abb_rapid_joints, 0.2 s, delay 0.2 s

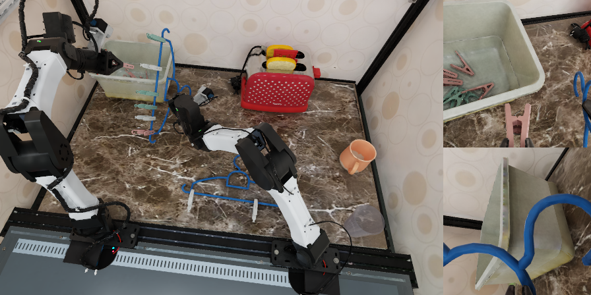R joints 52 135 92 29 22 79, 459 161 139, 86 47 -21, -4 -33 -94, 6. L joints 15 100 97 -47 33 17, 459 330 261, 65 -40 -64, -34 -91 22, 12. Camera -148 -47 837, 51 3 -86, 11 -99 3
T_ROB_R: MoveAbsJ [51.9,134.5,92.4,29.0,21.5,78.5], vmax, fine, tool0;
T_ROB_R: g_MoveTo 6.4;
T_ROB_L: MoveAbsJ [15.5,100.3,97.0,-47.5,33.0,16.8], vmax, fine, tool0;
T_ROB_L: g_MoveTo 11.6;

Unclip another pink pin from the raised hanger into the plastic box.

T_ROB_R: g_MoveTo 0.0;
T_ROB_L: MoveAbsJ [12.3,120.5,115.1,-40.4,23.8,19.1], vmax, fine, tool0;
T_ROB_L: g_MoveTo 0.0;
